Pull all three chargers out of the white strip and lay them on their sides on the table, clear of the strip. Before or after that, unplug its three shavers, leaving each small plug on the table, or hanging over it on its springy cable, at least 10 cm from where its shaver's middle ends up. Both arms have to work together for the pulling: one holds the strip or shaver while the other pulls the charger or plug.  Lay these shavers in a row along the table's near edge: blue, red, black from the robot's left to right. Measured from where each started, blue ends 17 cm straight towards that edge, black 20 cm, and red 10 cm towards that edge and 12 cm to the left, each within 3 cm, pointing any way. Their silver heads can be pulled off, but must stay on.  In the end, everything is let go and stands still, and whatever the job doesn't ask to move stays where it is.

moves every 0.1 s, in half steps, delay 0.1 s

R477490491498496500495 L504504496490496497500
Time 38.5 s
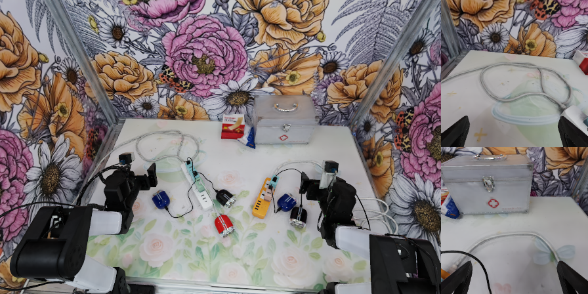C551 R579683362505530595600500494092 L421683374504526597600493498092

R455478485498492498495 L507506490480494495500
R410458467496486498488 L515508481461488488500
R381446457494484498491 L519510475449482485500
R362456446488482497486 L518526465433476482500
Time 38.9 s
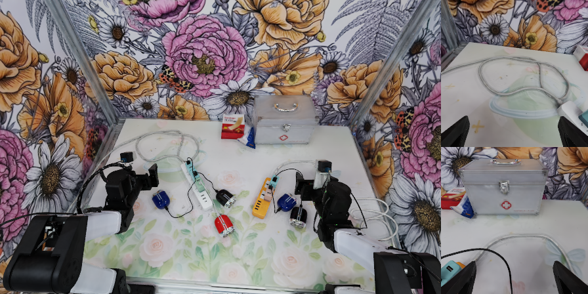C551 R565676359495529596600500505079 L424681373503536593599488502092

R364472446482484495490 L515550451419472481500
R369490448480486493486 L510568439409470480494
R369500450482488493491 L510570429407468482494
R371512452484488493488 L509568425407468482495
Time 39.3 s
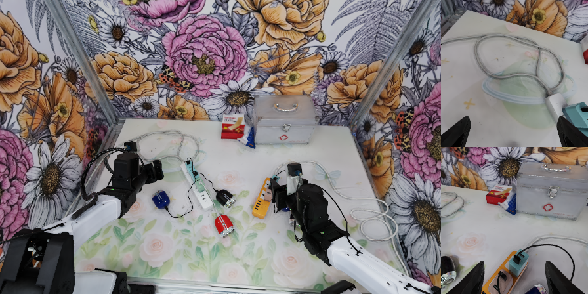C551 R538672349479536591597498523061 L428682371499564577597480517087

R369516456486490495492 L511570419407470482500
R367522462488490495488 L513564415407470482500
R364518464490488497492 L517556415409472482500
R360518468492488498490 L525546414411474479500
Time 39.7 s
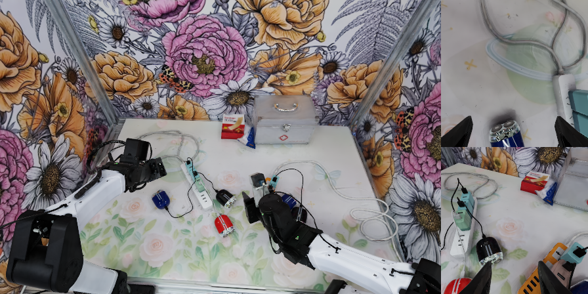C551 R513678340468545583593496537047 L431688366498589546591482537085

R356518473494486500494 L527542412411474479500
R352526479494486502494 L527536410411474479495
R349532485494486502500 L527530410411474479495
R345536491496486504500 L521522417423478483500
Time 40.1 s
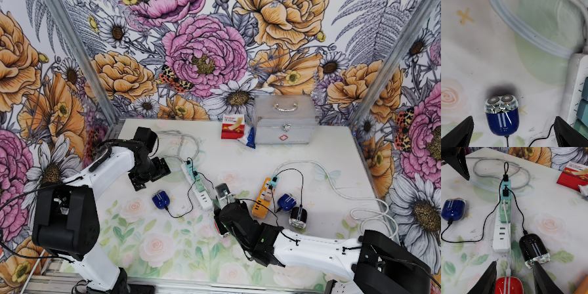C551 R489685334461552576587495549039 L436694361505599512585489552081

R341536496498486506500 L517514423433480486500
R342540500498486508500 L508506433451486491500
R342544502496486508500 L501500448466490494500
R368536502496488508500 L499498458476494497500
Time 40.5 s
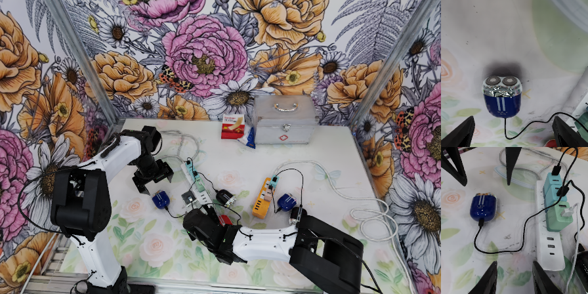C551 R464695334455555570582495556039 L438696355511599491581496558081

R392526499496488506500 L496498466482494499500
R436510496498492506500 L496500472484496501500
R464502496498496504500 L496500474486496501500
R484500497 L497500478488496501500
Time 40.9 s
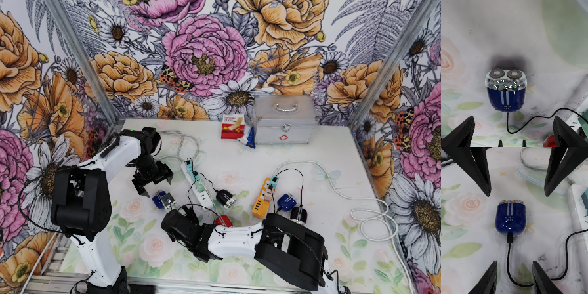C551 R452699334451555568580498560039 L438696353511599488580498560081

R488500497 L497500484490498501500
R488500497 L497502490494498500500
R488500497 L500502496
R490502497
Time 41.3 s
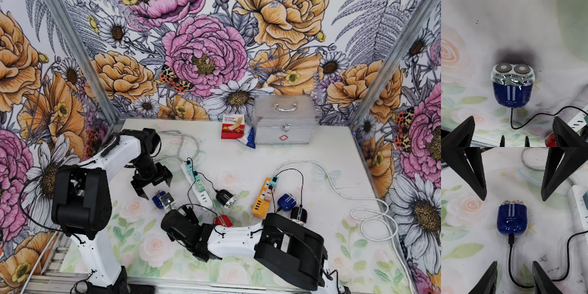C551 R452698334450554568580499560039 L438696351512598484579501561081

R494506496
R498506496
hold
hold
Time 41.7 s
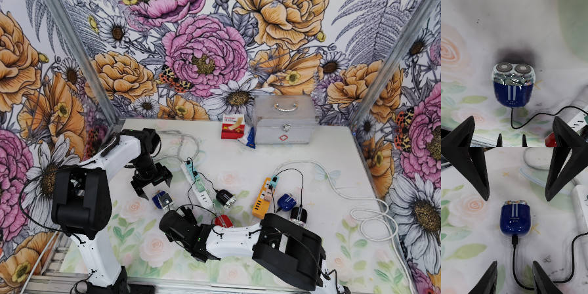C551 R451699333450555567580499560039 L438696351512598484579501561081

hold
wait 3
R491514513 L502518496500502500500
R481528523500502500500 L504536494
R472546538500504500494 L505558490500504500500
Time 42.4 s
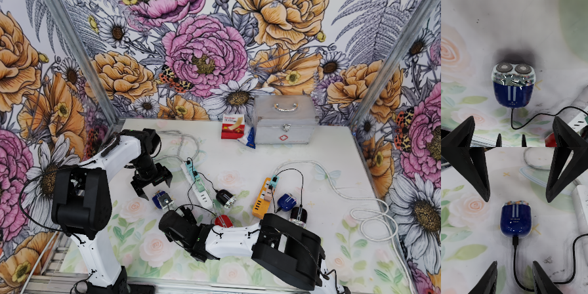C551 R449700334450555567580499560039 L437697350511598483579501561081

R473554546502504500494 L507570492502506500500
R475544544502504502492 L510568497504504500500
R483530545502504504495 L512562501506504500500
R492510537502504506500 L511538509508504500500
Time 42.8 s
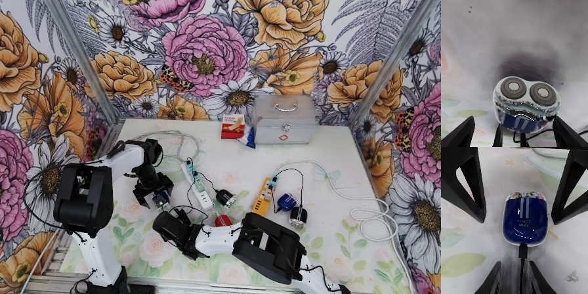C551 R444711338452557567580498560029 L438708347511597480580503560081

R498496526504502506500 L509520511508504500500
R501492518504502504500 L507508514506502500500
R503492516 L504506508
R503494516 L504504504
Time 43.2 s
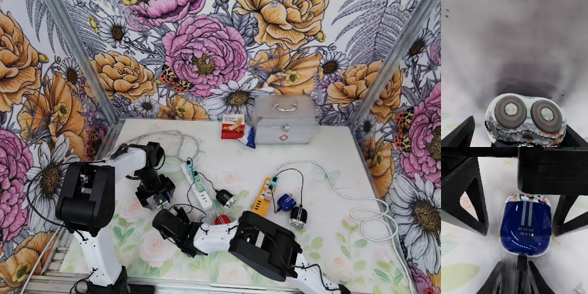C551 R443711339451556567580498559029 L438710348511598483580501560081

R503494516 L504504502
R503494516502500502471 L504504502502502500463
R503498512502500502471 L502504500500502500463
R500500506502500502489 L500504498500500500480
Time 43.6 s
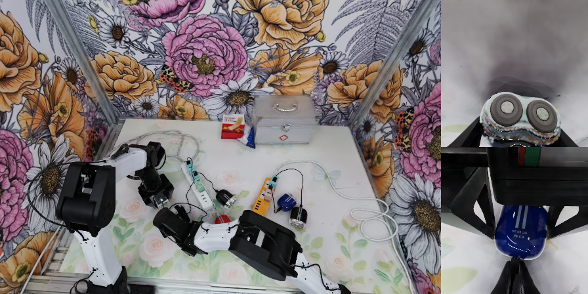C551 R444710340451555568581499559009 L439710348511598484581501559059

R500500506502500502491 L500504496500500500485
R506500494500500498491 L500496504504500502485
R513500483498498494491 L499486510510500503485
R518500471496498492491 L499478516514500505490
R526500460493496488491 L499468520518500507490
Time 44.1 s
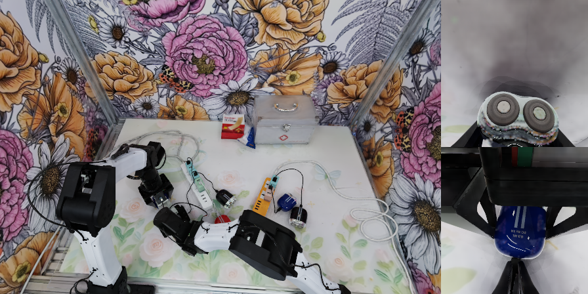C551 R444710340451555568580499559009 L439710349510598484580501559059

R533498452491496485491 L498460528522498507490
R539498448489496483491 L494450534527498508490
R533500452491496483491 L488452537526498506490
R525504456491496485491 L484456539526498506490
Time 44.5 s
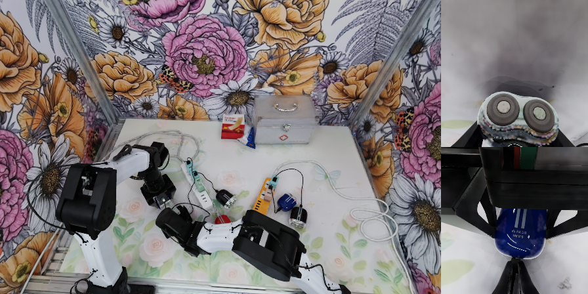C551 R446708339452556568581498559009 L441708347510598486581501559059

R521512457491496485491 L480466539524498507490
R521516457491496483491 L480470537523498509490
R521518457491496483491 L480470537523498509490
R522516459491496485491 L480470537523498509490
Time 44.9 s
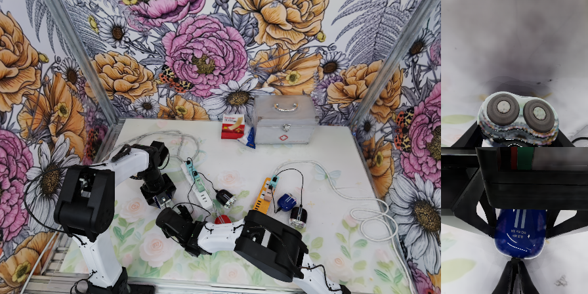C551 R447708339451555568581498559009 L441707347510599486580500559059

R522518463491496485491 L480472539522500507490
R520526467491496483491 L480480541520500507490
R518534471491496483491 L483492543518500507490
R516538473491496483491 L484498539516500507490
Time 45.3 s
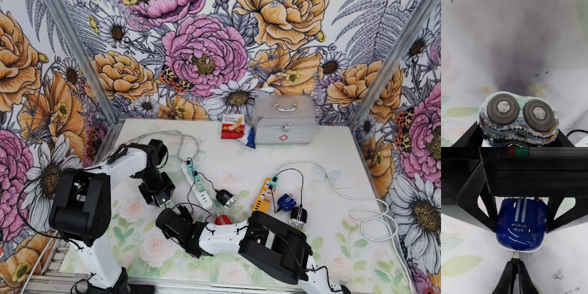C551 R448708334453559565579495561009 L439704352506600496580497560059

R508512498496500494491 L504496504
R497488522500504506491 L517500477490504495490
R497488520500504506491 L518500471488502493490
R495488516500502506491 L516500473488502493490
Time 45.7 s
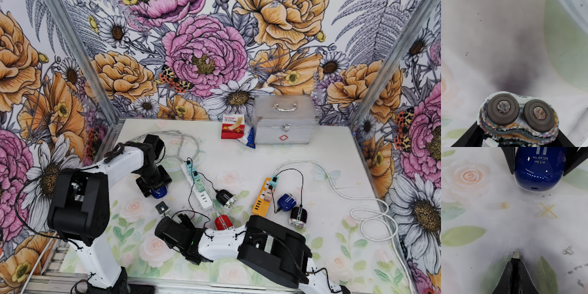C551 R449711331455563563578493563009 L436703356503600501580497560059

R495488514502502506492 L515500477490502493490
R495488514502502504492 L511500483492500494490
R493488510 L505502490
R492490506 L504502496
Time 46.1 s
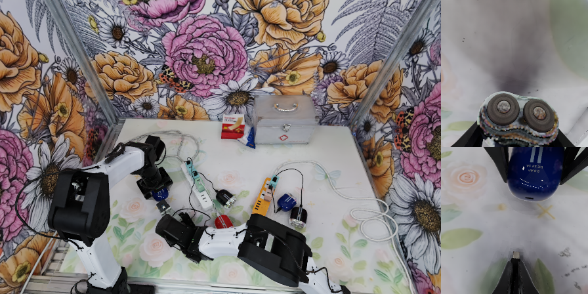C551 R450710333455563563578494562009 L438703353506600497580497560059

R494494502
hold
hold
R498500500502500502526
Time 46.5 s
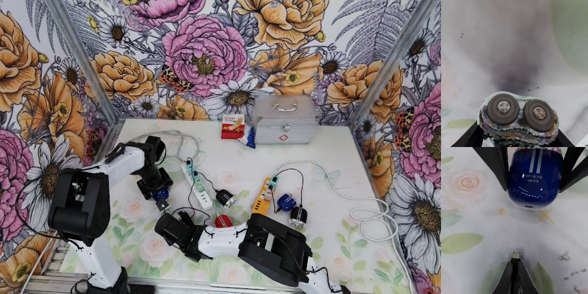C551 R449710333454563563578495562009 L439703353507600496580497560059

R498500500502500502526
R498500500502500502520
hold
R502504498
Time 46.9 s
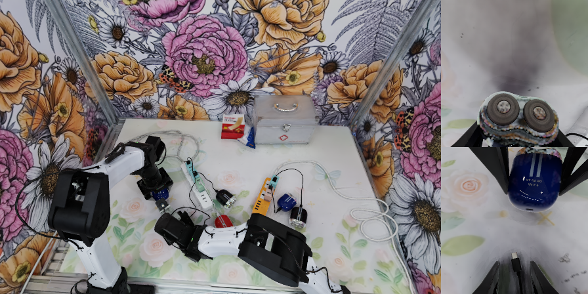C551 R448709333453561564578495562034 L439703353507600496580497560059

R504506498
R509484491 L499492478500502500490
R513462487 L497484454498504500490
R545428475498504496515 L494482402494520500490
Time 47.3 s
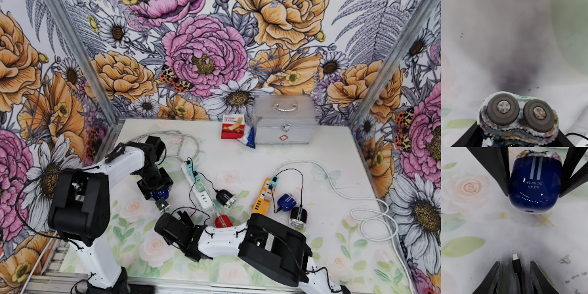C551 R449709333454562564578495562034 L439703351507600496580497560059

R572392468494506496515 L492482362490534499490
R612400461490510495517 L490488330484550499490
R638430462484514493510 L489496320482558499490
R662482462477516487515 L489504322480560499490
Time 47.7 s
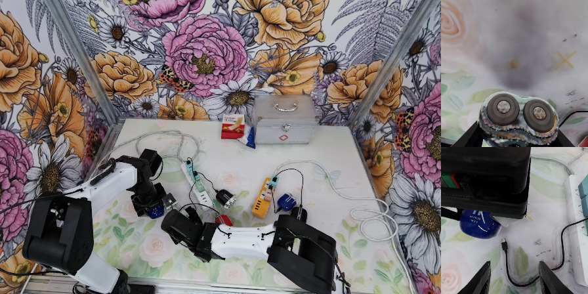C551 R461692328454562564580498560057 L438700329506599492590499543059

R672514461473518482510 L487508324478560497490
R674520465471518482514 L488530370482546499490
R666510464471516486509 L489552413484532499490
R634504466475512489509 L493560454488518501490
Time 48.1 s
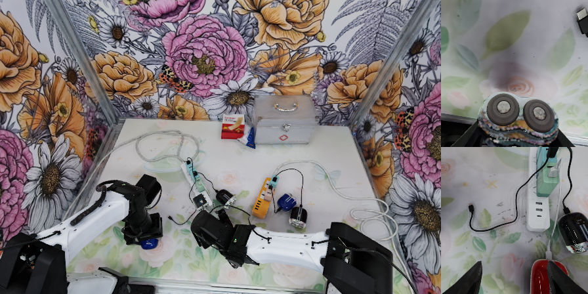C551 R488693324466572560585497552075 L437703307503598483598501519059

R606506469479510491505 L497554482494510498490
R565512474484504493500 L502536498
R539518480486502493500 L500522500
R521516483490500495500 L500514496
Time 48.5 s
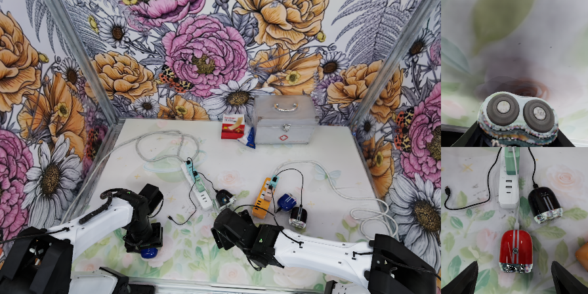C551 R500692321470576557587498549079 L437708306502598482599501516059

R515510487492500496500 L497512490
R513508489492500496500 L495512486
R513508489494500496500 L495512486
R513506491494500496500 L495510486
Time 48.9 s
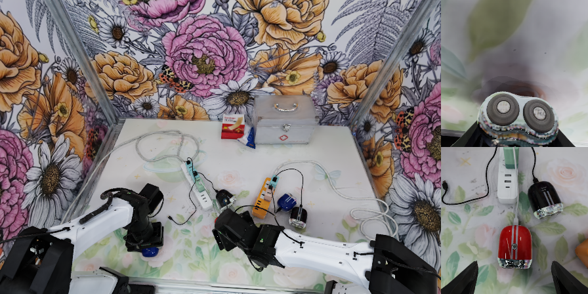C551 R500693321470578556587498549079 L437709305503598482599500515059

R510502493 L498504492
R504500498
hold
hold
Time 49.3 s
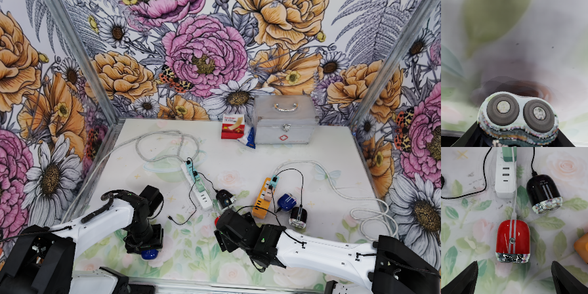C551 R502694320471579554587498549079 L437709304503598480599500514059

hold
hold
R491518513502504500500 L500500500500498502519
R483536523 L500500500500498502519
R474560538502506502500 L500500500500498502515
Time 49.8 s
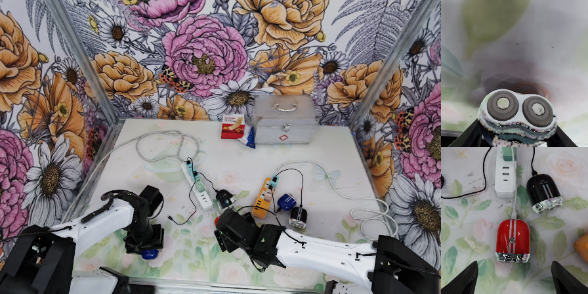C551 R501695320472579554588498548079 L437709304503598480599500514076

R469574546502508502500
R467566546504506504500
R467554542504502506500
R470524532507500510500
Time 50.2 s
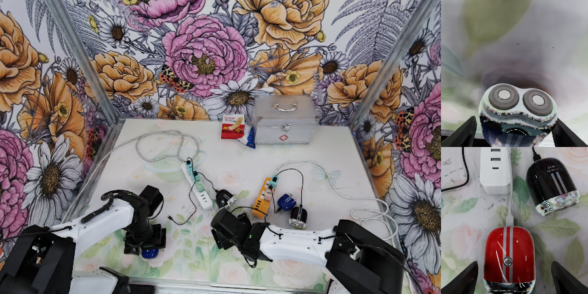C551 R500708325477581553589496545079 L437709304503598480599500515077

R473502524507498510500
R475492516506498508500 L498478504
R481496509504498504500 L499454510
R485496509 L503422522
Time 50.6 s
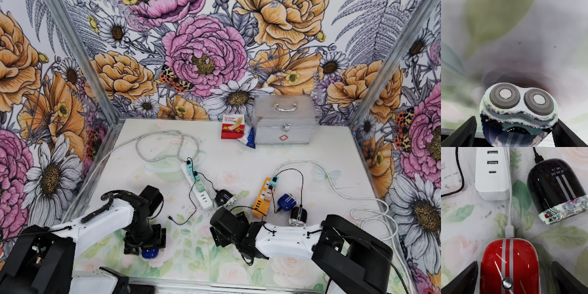C551 R498709327475580554590498544079 L437708304502598479599501516077

R485498509 L510398529502498500500
R484498507504498502464 L524398535502492500493
R488500507504498502464 L536408532500486502493
R494500502502498500481 L554430535498478504487
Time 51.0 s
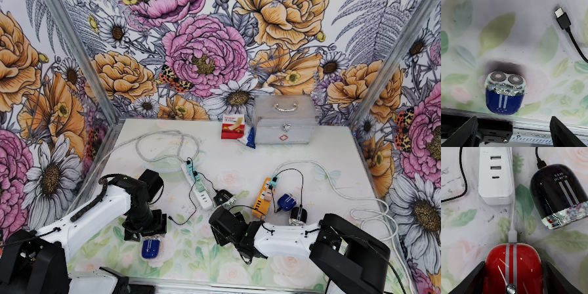C551 R497709328473579555590499544057 L441692313504599485598499519071

R498500502502498500488 L569450540498474506491
R500492500508498504488 L577462545500468504486
R500482498514498507488 L579464551502464504491
R504468496525500513490 L581466553504464502488
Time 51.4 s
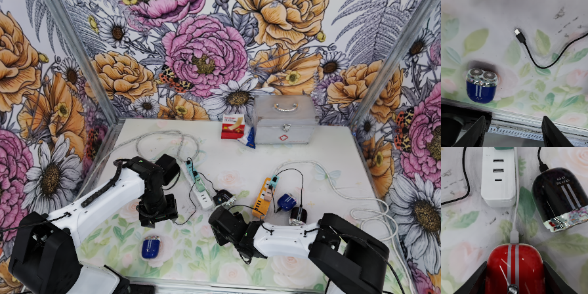C551 R496709329472578556589499545057 L453686321503599487596501529053

R510454493533500516490 L583470551504466502492
R510450493541500522490 L581478543504472502490
R502446500546500525490 L580484537502474504494
R496446506550500531490 L578492529502480502493
